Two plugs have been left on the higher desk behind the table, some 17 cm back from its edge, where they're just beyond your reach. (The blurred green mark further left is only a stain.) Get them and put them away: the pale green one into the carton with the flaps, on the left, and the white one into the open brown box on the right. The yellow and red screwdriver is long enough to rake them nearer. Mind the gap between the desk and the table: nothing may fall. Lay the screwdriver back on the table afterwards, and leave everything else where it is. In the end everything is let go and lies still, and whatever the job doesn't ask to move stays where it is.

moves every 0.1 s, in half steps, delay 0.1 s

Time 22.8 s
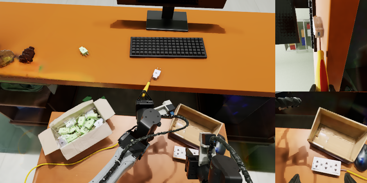C563 R550656274500568573600501498057 L508660332499526597499597474017

L473450478492492498490
L467426461490494490490
L467410424483494470490
L472408395476496454490
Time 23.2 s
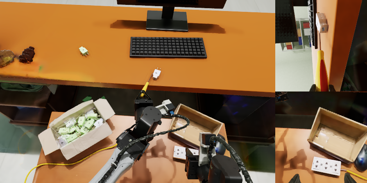C563 R550656274500568573600501498057 L505654329499530595501595470017

L479428396476498454490
L487460405476502461490
L499508442480502479490
L501544470481500494490
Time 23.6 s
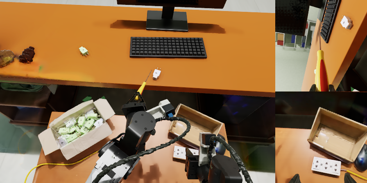C563 R550656274500568573600501498057 L501633315506533594525591466017

L500552491486498501490
L500544496488498505490
L499536497493498505490
L501532498493498505490
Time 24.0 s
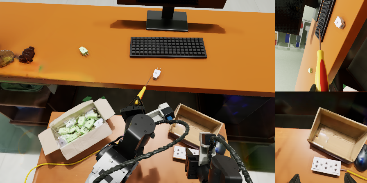C563 R550656274500568573600501498057 L501636312507538592527588461017

L500528500495500504490
L502522501
L501518503
L502506504
